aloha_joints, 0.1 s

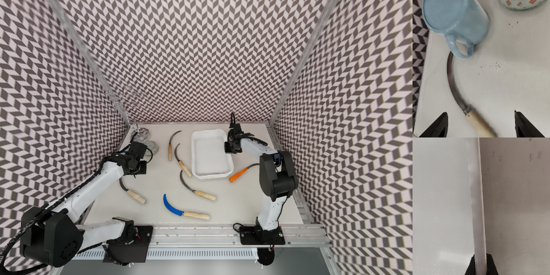R joints 12 111 80 -36 -5 11, 439 -194 74, 36 16 -92, 8 -99 -15, 7. L joints -11 76 54 -52 -28 -17, 279 334 135, 32 42 -85, 24 -90 -36, 65. Camera -42 -58 798, 63 1 -78, 0 -100 -1
[-0.192, 1.321, 0.947, -0.912, -0.496, -0.303, 0.69, 0.215, 1.932, 1.400, -0.621, -0.084, 0.187, 0.08]

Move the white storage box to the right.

[-0.132, 1.214, 0.904, -0.941, -0.444, -0.454, 0.62, 0.238, 1.956, 1.339, -0.517, -0.077, 0.170, 0.00]
